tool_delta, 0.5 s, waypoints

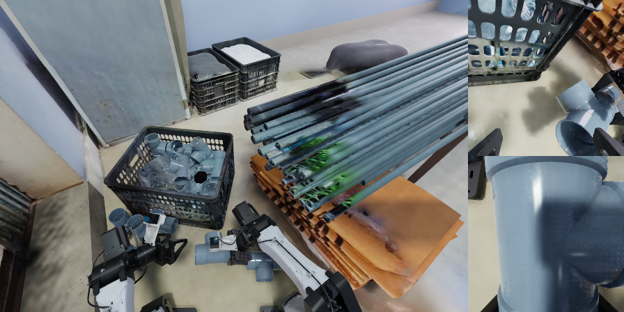R -40 771 230, -52 85 -9, -12 3 99, 67. L -217 676 248, 56 57 60, 83 -41 -39, 83. Camera 888, -2 73 68, 100 3 0

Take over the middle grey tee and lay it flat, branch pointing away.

R433497549485467510488 L505399492566521498501
